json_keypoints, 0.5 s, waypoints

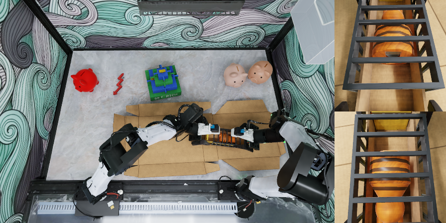R 222 -302 46, 9 61 -79, 99 -15 0, 69. L 243 -175 28, -9 -75 -66, -99 11 1, 79. Camera 39 10 893, 35 0 -94, 0 -100 0
{"right": {"points": [211.9, -375.7, 140.7, 178.4, -296.0, 46.3, 266.3, -308.9, 46.0]}, "left": {"points": [254.2, -84.7, 107.0, 193.9, -168.9, 28.5, 292.7, -180.2, 27.8]}}

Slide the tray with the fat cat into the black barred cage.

{"right": {"points": [198.6, -353.7, 182.5, 200.0, -274.6, 89.1, 245.6, -288.9, 89.9]}, "left": {"points": [263.2, 45.0, 172.6, 199.5, -38.4, 95.9, 298.2, -52.3, 93.8]}}
